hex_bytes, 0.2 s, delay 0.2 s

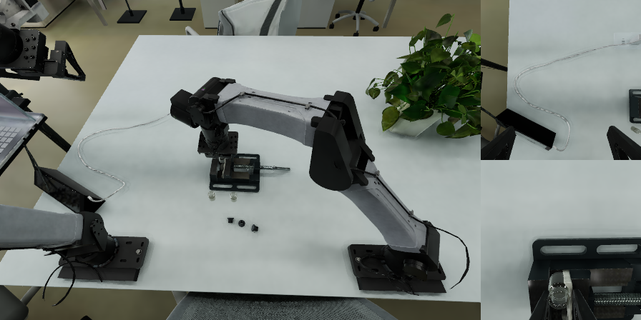R -62 504 356, 2 98 19, 100 -1 -7, 25. L -378 244 377, 1 87 48, 100 1 -4, 95. Camera 563, -1 83 56, 100 1 0

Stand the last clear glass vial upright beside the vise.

8018058017EE7FF817E62800800800800800800000
